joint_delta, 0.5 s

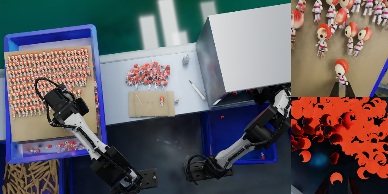R joints -52 122 82 -48 -35 -85, 317 -417 28, 48 33 -82, 56 -83 -1, 26. L joints 35 99 81 -60 13 12, 321 342 139, 31 -7 -95, 34 -92 17, 9. Camera 29 110 1413, 23 -3 -97, -15 -99 0

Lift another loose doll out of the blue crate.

R500500500500500500499 L560527497441702574496
